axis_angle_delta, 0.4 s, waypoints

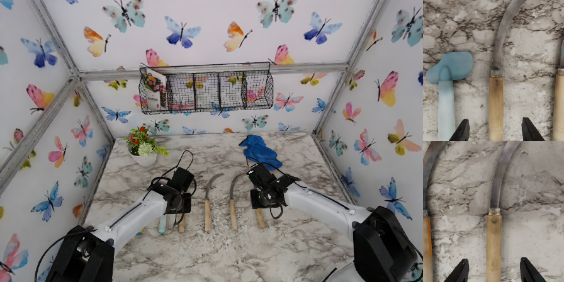R 313 -156 81, 34 -2 -94, 1 -100 2, 49. L 314 163 80, 35 1 -93, -1 -100 -1, 49. Camera -51 46 831, 68 -2 -73, -5 -100 -1

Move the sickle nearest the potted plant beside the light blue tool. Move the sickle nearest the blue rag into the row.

right position: -0.3 0.0 1.9; rotation: 0.55 -0.78 -0.31 1.9; gripper: 5.0
left position: -0.3 -0.1 2.2; rotation: -0.32 -0.95 0.00 1.4; gripper: 5.0
